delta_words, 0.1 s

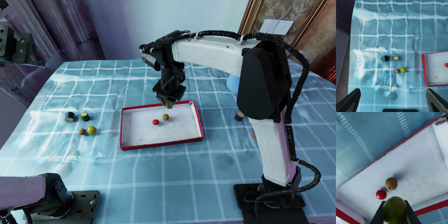R 9 463 389, -1 100 0, 90 1 -43, 25. L -358 232 327, -3 88 48, 100 1 4, 94. Camera 551, 1 80 61, 100 -1 0

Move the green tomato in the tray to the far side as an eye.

R right 5 down 12 away 10 ccw 2 tipright 1 close 2 L right 0
